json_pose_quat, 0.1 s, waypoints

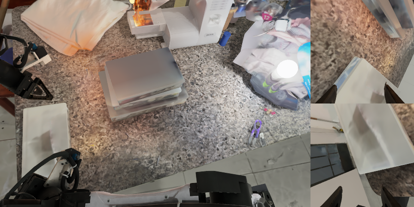R 170 223 104, 53 47 -71, -36 -64 -68, 55. L 429 215 102, -16 -55 -82, -63 -59 52, 66. Camera 56 7 703, 43 -18 -89, -21 -97 9
{"right": {"position": [0.170, 0.223, 0.104], "rotation": [0.325, -0.883, 0.275, -0.196], "gripper": 0.055}, "left": {"position": [0.429, 0.215, 0.102], "rotation": [0.300, 0.890, -0.342, 0.028], "gripper": 0.066}}

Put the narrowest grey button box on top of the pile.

{"right": {"position": [0.168, 0.221, 0.099], "rotation": [0.318, -0.887, 0.273, -0.195]}, "left": {"position": [0.430, 0.214, 0.102], "rotation": [0.299, 0.889, -0.345, 0.032], "gripper": 0.065}}
